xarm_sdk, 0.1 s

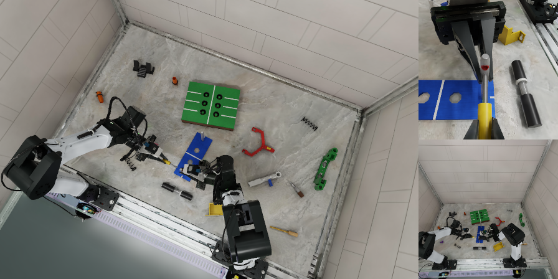R 209 11 74, -16 95 -27, -99 -17 0, 11. L 216 90 103, -11 -89 -44, -99 11 3, 12. Camera 128 -128 1012, 24 10 -97, 40 -92 0
right.set_servo_cartesian([208.9, 10.6, 74.2, 179.6, 74.6, -80.7])
right.set_gripper_position(99)
left.set_servo_cartesian([215.7, 89.9, 102.8, 175.7, -63.8, -92.5])
left.set_gripper_position(105)

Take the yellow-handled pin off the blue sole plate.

right.set_servo_cartesian([208.8, 10.8, 74.2, 179.6, 74.6, -80.7])
right.set_gripper_position(0)
left.set_servo_cartesian([215.2, 91.7, 101.7, 173.2, -63.9, -90.2])
left.set_gripper_position(0)
